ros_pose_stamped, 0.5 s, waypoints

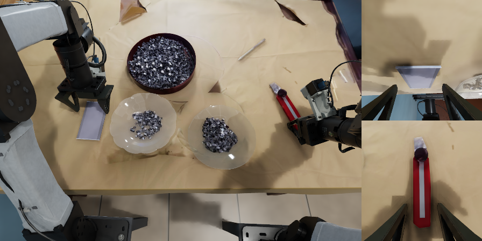R 296 -310 16, 49 18 -85, 34 -94 0, 59. L 314 273 29, -39 0 -92, -3 -100 1, 85. Camera 59 1 549, 40 3 -92, 4 -100 -2
right_pose: {position: {x: 0.2962, y: -0.3098, z: 0.0161}, orientation: {x: -0.947, y: -0.166, z: -0.269, w: 0.049}}
right_gripper: {position: 0.0589}
left_pose: {position: {x: 0.3138, y: 0.2727, z: 0.0293}, orientation: {x: 0.980, y: -0.017, z: -0.200, w: 0.001}}
left_gripper: {position: 0.0846}

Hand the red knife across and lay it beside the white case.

right_pose: {position: {x: 0.2962, y: -0.3093, z: 0.0155}, orientation: {x: -0.946, y: -0.173, z: -0.269, w: 0.048}}
right_gripper: {position: 0.0586}
left_pose: {position: {x: 0.3123, y: 0.2715, z: 0.0617}, orientation: {x: 0.984, y: -0.016, z: -0.176, w: 0.001}}
left_gripper: {position: 0.0854}
